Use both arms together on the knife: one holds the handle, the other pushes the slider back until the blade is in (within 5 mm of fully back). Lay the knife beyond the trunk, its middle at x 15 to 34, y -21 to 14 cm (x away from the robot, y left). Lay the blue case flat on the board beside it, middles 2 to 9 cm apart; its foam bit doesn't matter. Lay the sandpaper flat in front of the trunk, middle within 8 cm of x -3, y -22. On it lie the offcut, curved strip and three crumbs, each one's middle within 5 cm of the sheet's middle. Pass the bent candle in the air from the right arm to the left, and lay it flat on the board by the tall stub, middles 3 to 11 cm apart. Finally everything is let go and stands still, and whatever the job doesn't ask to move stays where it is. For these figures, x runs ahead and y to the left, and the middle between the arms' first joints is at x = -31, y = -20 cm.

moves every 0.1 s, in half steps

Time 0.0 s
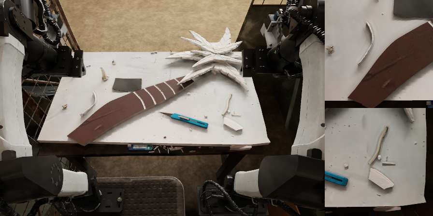C556 R559607350501590544600500497094 L429606351503589545600498496094

L522514505503516495460
L543528508506530492460
L564538511510544487467
L579528512518554484487
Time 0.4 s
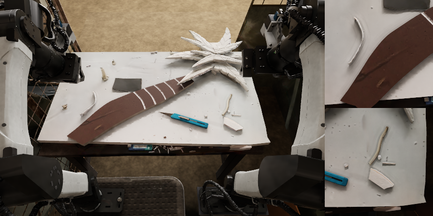C556 R559607350501590544600500497094 L433613352510590541599495486046

L585520517524558482494
L587518518526560481500
L588518520526562481500
L588518520524562479500
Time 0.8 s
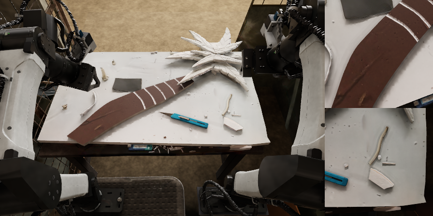C556 R559607350501590544600500497094 L442619353526587541593489465043

L588518517526562478500
L590518515526562478500
L591520514526562478500
L591520514525562476500
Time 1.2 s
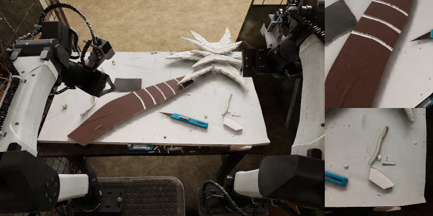C556 R559607350501590544600500497094 L454626355545581538577486438043

L590522515522562476500
L587528515519562476500
R484526503494512502460 L587528512519560476500
R470550508487524506460 L584528509519558476500
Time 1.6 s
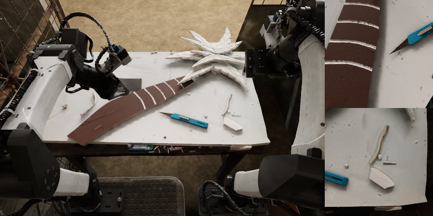C556 R558610350500591541600501496065 L465633357560575528557484419043

R470548508487524506460 L566514504517546480500
R474548512488532505460 L566514504516546479500
R475554516487540503470 L568516502515548477500
R479550513489536502490 L560516499512542480500
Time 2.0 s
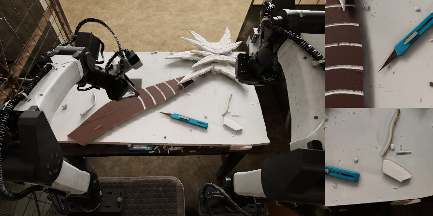C556 R551618351501595533599504486016 L473637359568570519539486409043

R476556515487540503500 L563520496510544478500
R476558515487544503500 L566516497513546478500
R479548513489538502500 L559512495509540479500
R475554514487540503500 L561514498510542478500
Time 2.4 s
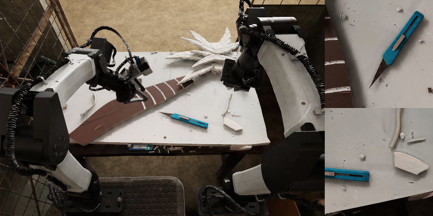C556 R546627352502597524596505471016 L480644359574567507522487403043

R473558515486542502500 L565508502513546475500
R478550511489536502500 L558498503515540477500
R475558511486538502500 L561502503513542475500
R472562511486542502500 L561504500515544474500
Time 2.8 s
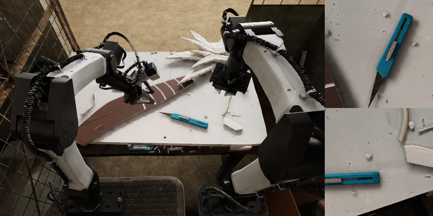C556 R542635354503598517591505459016 L486648360577564498506490401043

R475550508487534500500 L554500501510538475500
R471558506484536500500 L553510494509542477500
R471558506483538502500 L549512490508542475500
R474552504486534502500 L543506489505538478500
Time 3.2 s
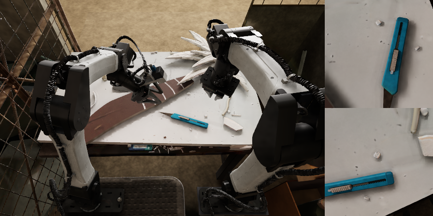C556 R536645356503600508583502444016 L493654363579559486484499401043

R477548501486530502500 L537516479497532481500
R480534498489526502500 L530514477494524484500
R480530496490522503500 L529514478493520485500
R482528494490518503500 L524514479491516487500
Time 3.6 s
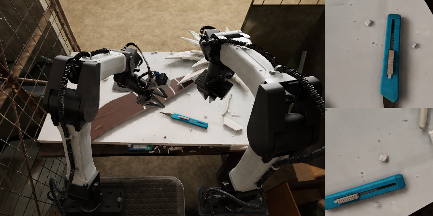C556 R534650358503600505576501435016 L497660363579558479473501404043

R484524493490514503500 L523508483490514488500
R485520492490512503500 L520502483491512489500
R484520490490510501500 L521498485491510489500
R485518489490510501500 L518498482488510489500
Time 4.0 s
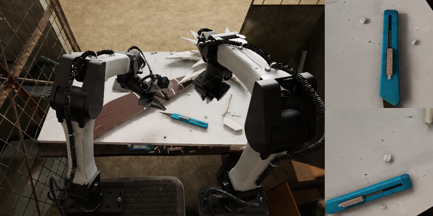C556 R532652358502600503573501432016 L498663362578558476469502405043

R487518490490510501500 L518500482488510489500
R488518489490510501500 L517502483488508489500
R491514489491508502500 L516496481487508490500
R492510488491506502500 L514490483488506489500
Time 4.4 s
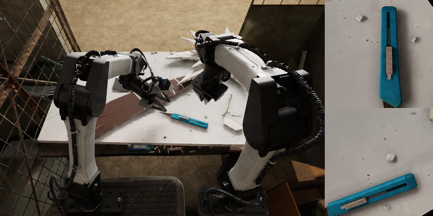C556 R531654359502600502572500430016 L499666363577558474466502406043

R494508487493504501500 L513486484488504489500
R495508485492504499500 L511484482487504490500
R495508485492504499500 L511484482487502490500
R495508485492504499500 L511484482487502490500
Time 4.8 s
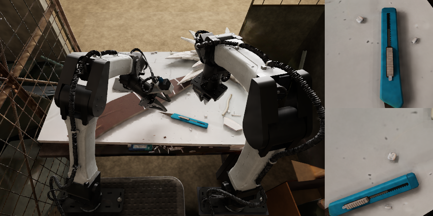C556 R531654359501600502571500429016 L499665362578557473466502406043

R497506487492502499500 L510486481488502492500
R498504486493502501500 L508490485489502493500
R501502489 L503494492492502497500
R501500489 L502498496
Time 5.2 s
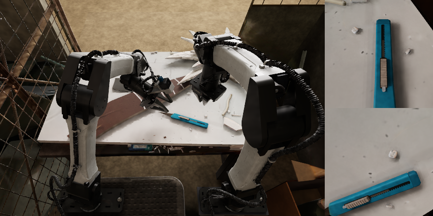C556 R530655358501600500570500429016 L501664361579553469465499406043

R502500490 L497500497
R503500492
R503500495
hold
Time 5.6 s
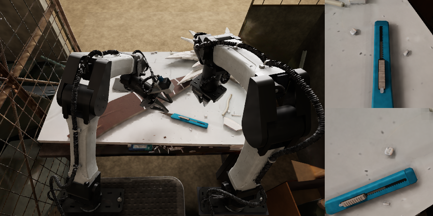C556 R530655357501600498570498429016 L501664360579552469464498407043

hold
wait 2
L512522495
L522538489
L525546486
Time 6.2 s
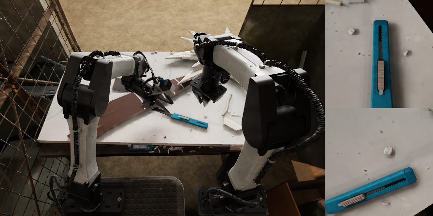C556 R530655357501600498570498429016 L502666359579552468464498407043

L525550489
L521546497
L517544501
L516540500
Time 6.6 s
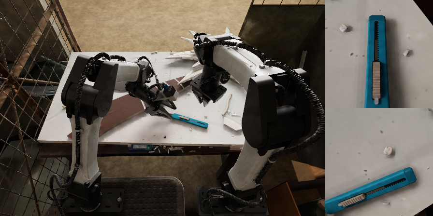C556 R530655357501600498570498429016 L504671357579553468463498407043

L514532501
L511530501
L508530501
L507532499
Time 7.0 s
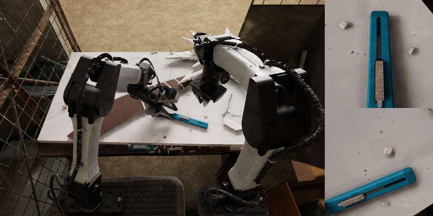C556 R530655357501600498570498429016 L506673358579553469464499407043

L506534498
L506530498
L506524498
L506518498
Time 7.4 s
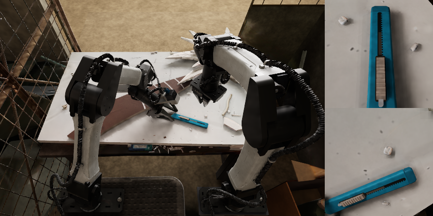C556 R530655357501600498570498429016 L506675358579553469464500407043

L505518496
L505518496
L502518496
L502518496
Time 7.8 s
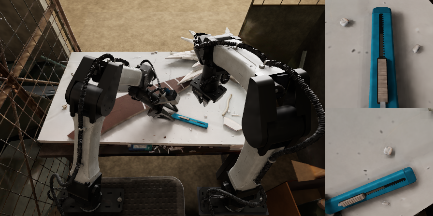C556 R530655357501600498570498429016 L507675358580552469464501407043

L499518496
L499516496497498505500
L498516494497498505500
L496516495497498505500
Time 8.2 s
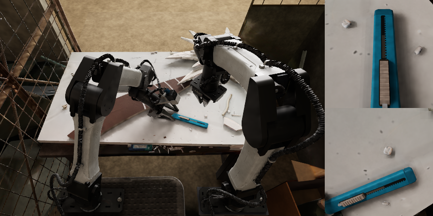C556 R530655357501600498570498429016 L507675358581551470465501406043

L496516495498500507500
L495516494497500508500
L495516494497500508500
L495508494497500508460
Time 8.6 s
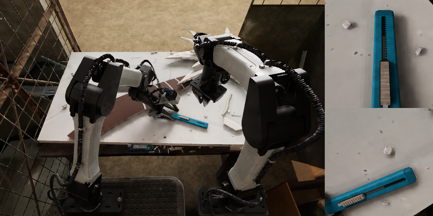C556 R530655357501600498570498429016 L507675358581550470465502406033

L495500494497500508460
L491502489493500511477
L489502491495500510476
L489488491495484510476
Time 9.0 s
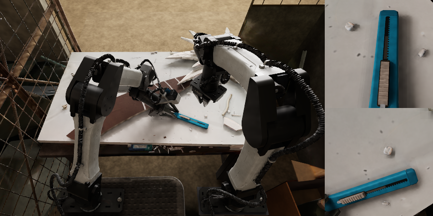C556 R530655357501600498570498429016 L508675359582550471465502406024

L491474492495468510490
L490460495495454510490
L496446514502446509490
L502436533511442507490
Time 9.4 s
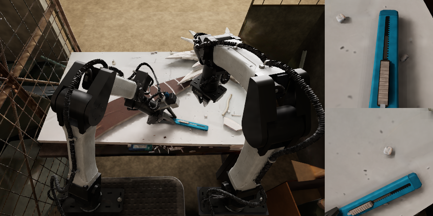C556 R530655357501600498570498429016 L506675351583552481484490402024

L505424546517440501490
L502422551521438500490
L500420550524436498490
L495424541525436495490
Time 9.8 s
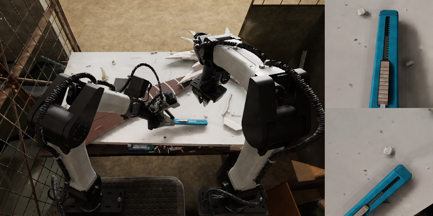C556 R530655357501600498570498429016 L505672349582558502511488401024

L492426536526436494490
L486428533526436494490
L483428533529434494490
R471510503497500503500 L485426534530438492490
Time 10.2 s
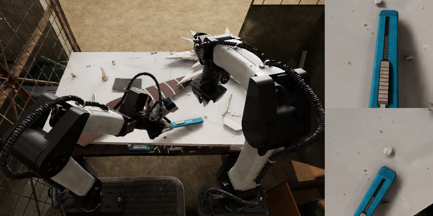C556 R530655357501600498570498429016 L502671344576561523537489408024

R443520507494500505500 L483428536529440491490
R428526511494500508500 L484428543529446491490
R415528515493504511500 L484432540529448491490
R417520523498508513500 L484434540529450491490
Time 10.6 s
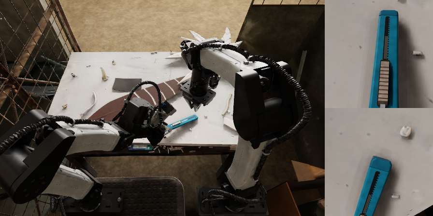C556 R521661355500599490573493432016 L500671342567563539556492417024

R420518526500510513500 L486436539529452491490
R441510524503508510500 L487436543528460489490
R452510515505508509500 L489452546528470489490
R458510512508508506500 L491464545525478489490
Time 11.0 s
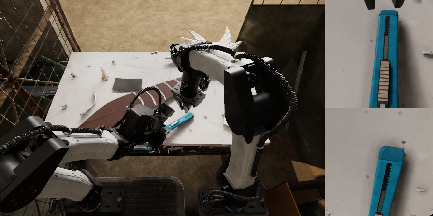C556 R514664356496599489573495431016 L498671341561562549566494425024

R460514508507508505500 L496472538525484489490
R467514505505508503500 L500470537523488490490
R476518500503508503500 L497474534520488493490
R480520498501508502500 L496476532519490494490
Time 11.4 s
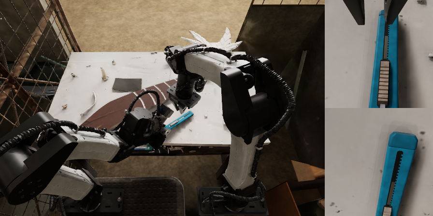C556 R510665356495599491572497431016 L498672342562559551567494426024

R482520497501506502500 L496480532519490497490
R479518497501506502500 L496484529517490498490
R479518497501506502500 L494488526517490498490
R479518497501506502500 L492492525516490500490
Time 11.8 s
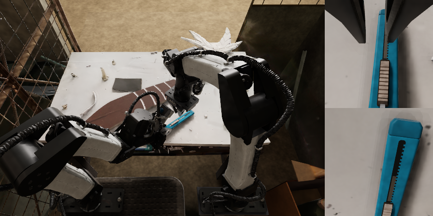C556 R509667355495599491572497431016 L499673343563557553567495426024

R483516499501506502500 L491492523513490500490
R486512502501506502500 L490488522511490501490
R489508502501506502500 L488486520510490502490
R490506503 L488486520510490502490
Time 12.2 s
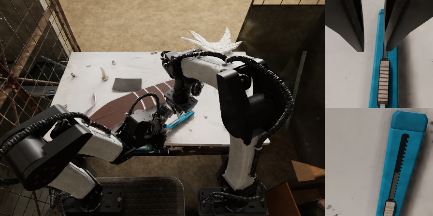C556 R508668354495599491572497430016 L500674344564556554567495426024

R489506502 L488486520510492502490
R489506502 L488486520511492504490
R491506502 L488486520510492502490
R496504501 L490486516510494502490
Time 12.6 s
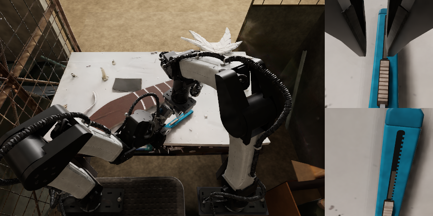C556 R507669354495599491571498429016 L499674344562556555568496427024

L495486512508496501490
L499486508507498499490
L501486507
L503486503
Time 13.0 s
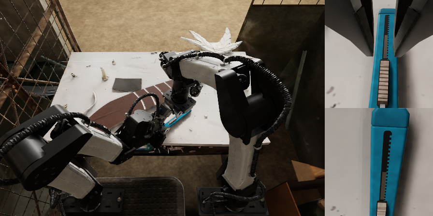C556 R506669355494599492570498429016 L498674345560556558570499429024

L504486502
L507486502
L508488503
L507492502
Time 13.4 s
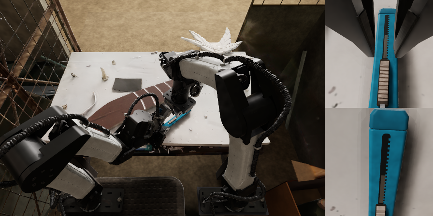C556 R506669354494599491570498429016 L497673345560555558570499429024

L505492503
L505492503
L505492503
L505492503
L505492503
L505492503
L505492503
L504494502
L504496502
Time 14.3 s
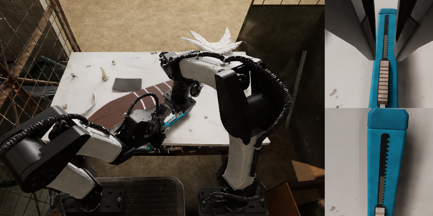C556 R506669354494599491570498429016 L498673346560554559570499429024

L504496502
L503498500
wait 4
R498508501497500500500
R498514504
R497518505495500497500
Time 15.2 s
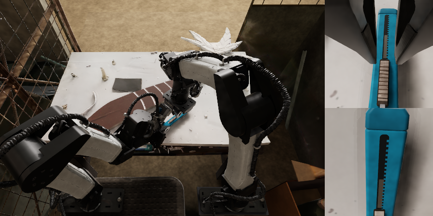C556 R507670354495599490570496429016 L498673346560554559570499429024

R497516505
R494512505496500498500
R493506504
R491508502497500500500
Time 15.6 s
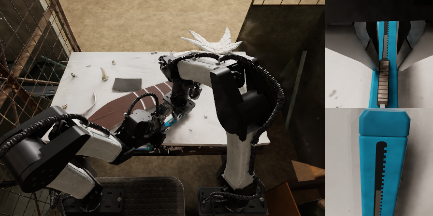C556 R507673354496599487570494429016 L498673346560554559570499429024

R491508502
R491508502
R493504504 L503496503
R494502505 L504494505
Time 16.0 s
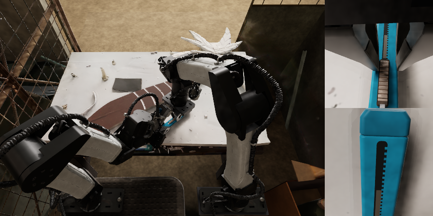C556 R507673353497599487570493429016 L498673345560555558570499429024

R494502505 L504494505
R494502505 L504494505
R494502505 L504494505
R494500505 L504492505
R497498505 L504490505
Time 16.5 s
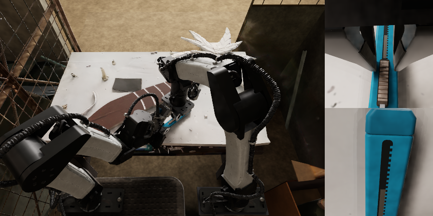C556 R506674354497599486570493429016 L498674345560555558570499429024

R498498504 L504490505
L504492505
L504492505
L504492505
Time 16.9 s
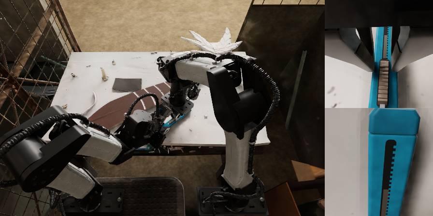C556 R506674354497599486570493429016 L498674345560555558570499429024

L504492505
R500500500500500500485 L503492503
R500500500500500500485 L503494503
R502500499500500500494 L503494503
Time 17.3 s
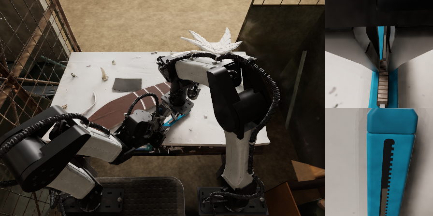C556 R506674354496599487570493429007 L497673345560555558570499429024

R502500499500498500495 L503494503
R502500499500498500495 L503494503
R513500510 L503494503
R527500522501498502495 L503494503
R537498531504498502495 L504494502
R544500539 L503496500
R548502541504496502495
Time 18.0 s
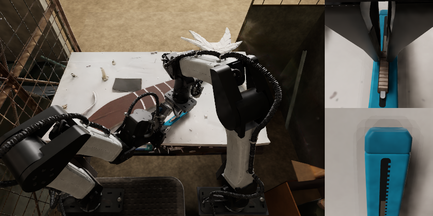C556 R509673357494599487568494427007 L498673346560554559570499429024

R545504538506494500495
R540504534506494500495
R531502526506492500495
R529504525504492499495 L497504497
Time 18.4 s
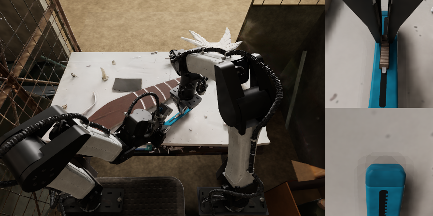C556 R512673360493599487568495427007 L498672346560554559570500428024

R528504523506492498495 L497504497
R529502525506492498495 L497504497
R529502525507492499495 L497504497
R531502526507490499495 L497504497
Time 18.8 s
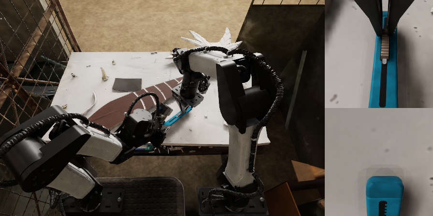C556 R514673361493599488568496426006 L498672346560553559570500428024

R529502525506490498495 L497504497
R524502522506490498495 L497506497
R518502518506490498495 L497504497
R516502515506490498495 L497506497
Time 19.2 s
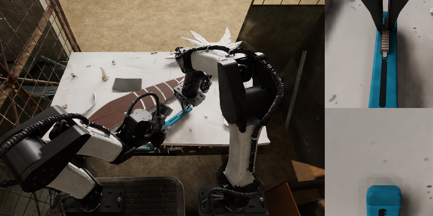C556 R516673363492599488567496426006 L498672346561553559570500428024

R516502515506490498495 L496504498
R516502515506490498495 L497506497
R515502514506490498495 L497506497
R510502512506490498495 L497506497
R508502509506492498495 L496504498
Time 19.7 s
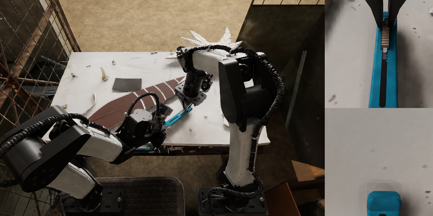C556 R517673363492599488568497427006 L499672346561553559570500429024

R507502508506492498495 L496506498
R507502508503492497495 L496506498
R505502506503494497495 L496506498
R505502503503496497495 L496506498
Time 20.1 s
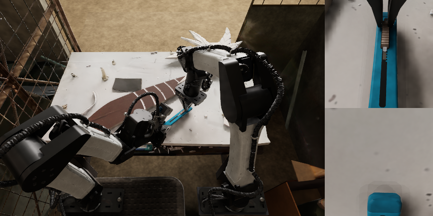C556 R517673364492599489569498428007 L499672346561553559570499429024

R505502503 L496506498
R504502502 L496506498
R506500500 L496506498
R504500499 L497506497
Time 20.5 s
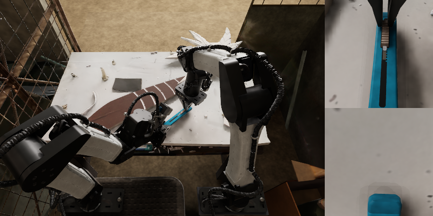C556 R517673364492599489570498429007 L498672346561553559570499429024

R504500499 L497506497
R504500499 L497506497
R506500498 L497506497
R506500498 L497506497
R504500499 L497504497
R504500499 L497506497
R499500493500500497521 L497504497
R494498490500500497521 L499504496
R492468491512504492516 L497504497
